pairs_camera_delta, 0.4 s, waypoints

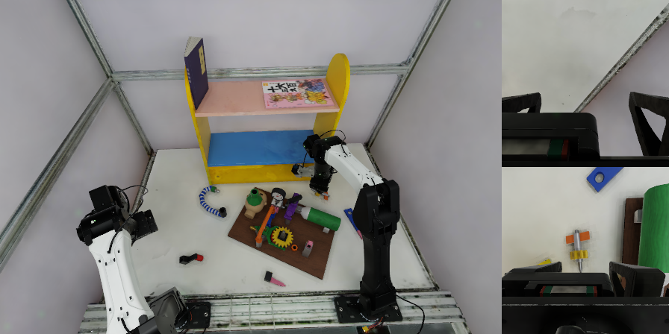R 288 72 928, 24 54 80, -42 81 -42, 62. L -351 198 702, -21 32 92, -87 38 -33, 87. Camera 877, -2 -65 -76

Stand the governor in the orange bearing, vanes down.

R: position x=-7 y=+5 z=+42 rotation rx=-0.8 ry=-1.0 rz=-7.2 grip=+1 | L: position x=+0 y=+0 z=+0 rotation rx=-0.6 ry=+0.6 rz=+0.0 grip=-1
